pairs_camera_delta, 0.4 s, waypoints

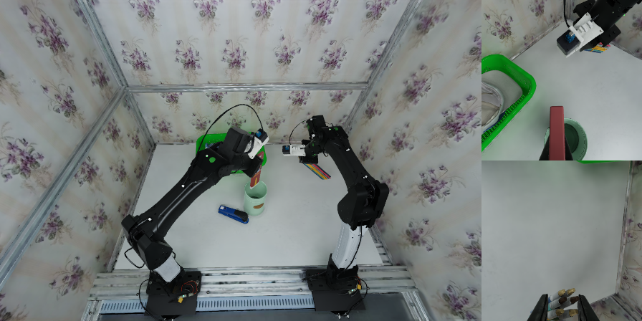R 277 -10 892, -12 32 94, 8 -94 32, 25. L 61 0 712, 57 -2 82, 69 56 -47, 3. Camera 888, 1 -64 -77

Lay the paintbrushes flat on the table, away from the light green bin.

R: position x=+45 y=+48 z=+71 rotation rx=-7.9 ry=+10.8 rz=-14.2 grip=-11 | L: position x=+5 y=+39 z=+29 rotation rx=+1.9 ry=-0.3 rz=-2.4 grip=-3
